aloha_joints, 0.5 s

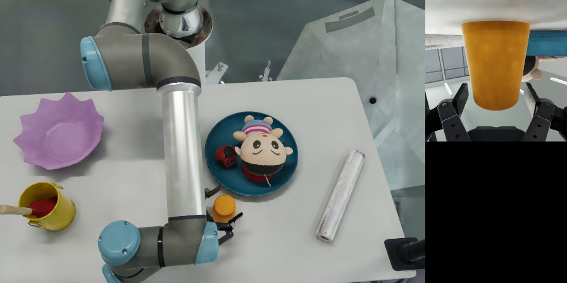R joints 119 -164 -29 -155 149 10, 543 408 78, -86 50 -10, -50 -86 0, 81. Camera 792 470 887, -42 -18 -89, -41 91 1
[2.079, -2.866, -0.510, -2.713, 2.604, 0.175, 0.92]

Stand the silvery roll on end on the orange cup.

[2.102, -2.702, -0.664, -2.395, 2.500, 0.462, 0.91]
